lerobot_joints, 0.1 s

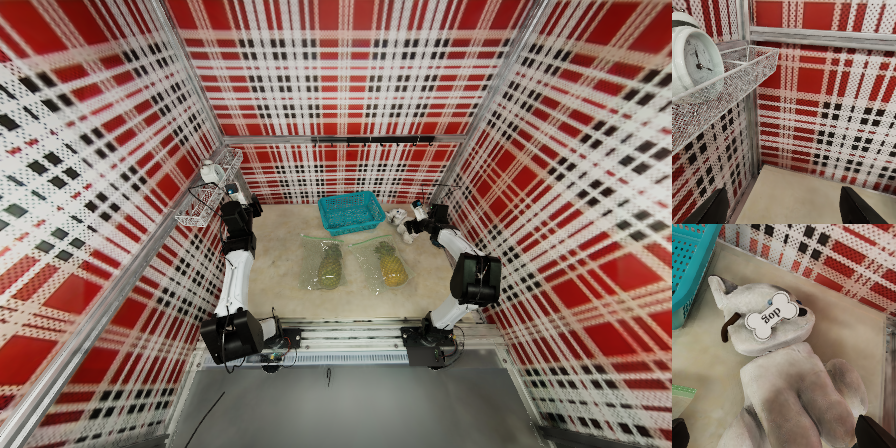R joints -8 97 70 -12 -13 -27, 482 -338 165, 78 11 -62, 31 -93 22, 95. L joints 14 71 65 2 -2 -3, 413 411 386, 96 27 -6, 27 -96 4, 70. Camera -136 66 883, 64 -1 -77, -1 -100 0
{"right_j1.pos": -8.3, "right_j2.pos": 96.7, "right_j3.pos": 69.6, "right_j4.pos": -12.1, "right_j5.pos": -13.1, "right_j6.pos": -27.4, "right_grip.pos": 100, "left_j1.pos": 13.8, "left_j2.pos": 70.7, "left_j3.pos": 65.1, "left_j4.pos": 2.3, "left_j5.pos": -2.3, "left_j6.pos": -2.6, "left_grip.pos": 74}

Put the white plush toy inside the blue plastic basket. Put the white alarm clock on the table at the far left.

{"right_j1.pos": -8.6, "right_j2.pos": 104.2, "right_j3.pos": 83.1, "right_j4.pos": -27.5, "right_j5.pos": -15.1, "right_j6.pos": -34.6, "right_grip.pos": 100, "left_j1.pos": 15.9, "left_j2.pos": 74.9, "left_j3.pos": 78.4, "left_j4.pos": -9.0, "left_j5.pos": -1.2, "left_j6.pos": -1.4, "left_grip.pos": 70}
